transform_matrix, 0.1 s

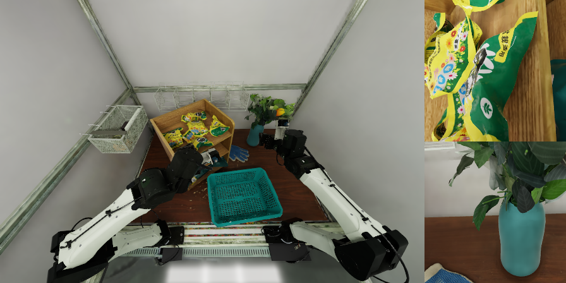R 405 -245 310, 94 5 -34, 2 -100 -9, 89. L 260 135 372, 90 -10 -42, -43 -28 -86, 58. Camera -40 57 789, 65 0 -76, -1 -100 -1
right matrix: 0.344 0.021 0.939 0.405 -0.076 -0.996 0.050 -0.245 0.936 -0.089 -0.341 0.310; gripper: 0.089
left matrix: 0.034 -0.432 0.901 0.260 -0.956 -0.276 -0.097 0.135 0.291 -0.859 -0.422 0.372; gripper: 0.058

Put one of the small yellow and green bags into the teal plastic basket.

left matrix: -0.001 -0.412 0.911 0.279 -0.943 -0.303 -0.138 0.128 0.333 -0.859 -0.388 0.375
